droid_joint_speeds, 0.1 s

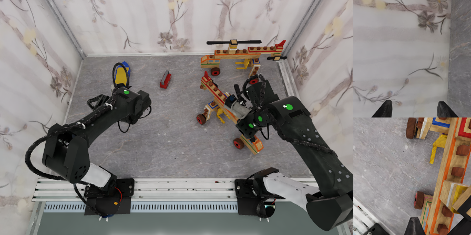R joints 23 62 64 -73 -7 -24, 196 -206 192, 24 23 -94, 73 -68 2, 0. L joints -31 88 64 -85 -73 -25, 268 340 227, 38 89 -26, 0 -28 -96, 49. Camera -127 9 879, 47 2 -88, 1 -100 -2

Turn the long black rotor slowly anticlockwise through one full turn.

[-0.35, -0.07, -0.03, -0.10, -0.11, -0.34, 1.00, 0.00, 0.00, 0.00, 0.00, 0.00, 0.00, 0.49]
